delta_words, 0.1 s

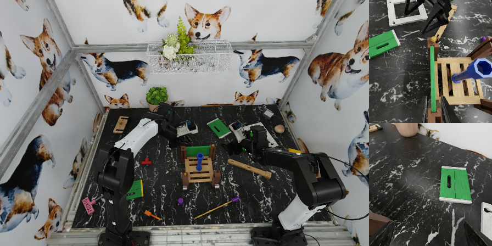R 215 793 553, -54 53 66, 78 3 62, 94. L 7 729 497, 72 70 3, 4 -1 -100, 18. Camera 891, -1 76 64, 100 1 0

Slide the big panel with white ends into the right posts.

R right 9 down 23 away 37 tipnear 5 cw 3 tipright 4 open 1 L down 5 away 1 tipaway 0 close 1
